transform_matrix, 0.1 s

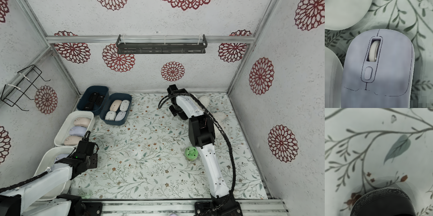R 555 -187 30, 33 -23 -92, 37 -86 35, 68. L 225 343 27, 42 39 -82, 22 -92 -32, 67. Camera -59 -62 796, 64 0 -77, -1 -100 0
right matrix: 0.869 0.372 0.326 0.555 0.455 -0.859 -0.234 -0.187 0.193 0.351 -0.916 0.030; gripper: 0.068
left matrix: 0.883 0.217 0.416 0.225 0.044 -0.921 0.387 0.343 0.467 -0.324 -0.823 0.027; gripper: 0.067

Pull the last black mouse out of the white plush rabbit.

right matrix: 0.872 0.373 0.318 0.556 0.453 -0.861 -0.233 -0.192 0.187 0.347 -0.919 0.023
left matrix: 0.882 0.218 0.417 0.225 0.045 -0.921 0.388 0.343 0.468 -0.324 -0.822 0.027; gripper: 0.044
